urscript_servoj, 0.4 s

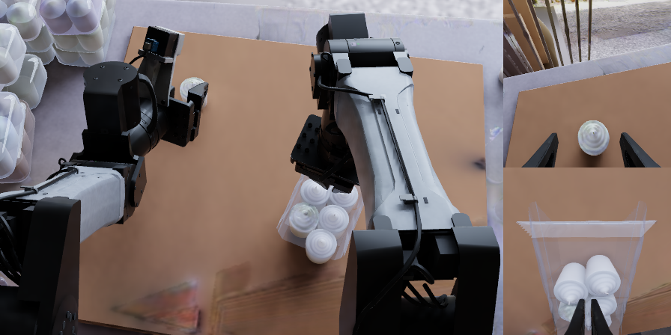R joints 8 119 99 -71 0 26, 391 -95 84, -2 0 -100, -31 -95 1, 8. L joints 2 113 56 29 16 8, 518 118 87, 86 -25 -44, -28 -96 1, 62. Camera 54 -27 806, 43 5 -90, 11 -99 0
servoj([0.1433, 2.0740, 1.7332, -1.2466, 0.0027, 0.4484]) # right
rq_move(234) # right
servoj([0.0299, 1.9639, 0.9796, 0.5062, 0.2804, 0.1324]) # left
rq_move(89) # left

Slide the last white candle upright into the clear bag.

rq_move(255) # right
servoj([0.0275, 1.9724, 0.9773, 0.4888, 0.2945, 0.1391]) # left
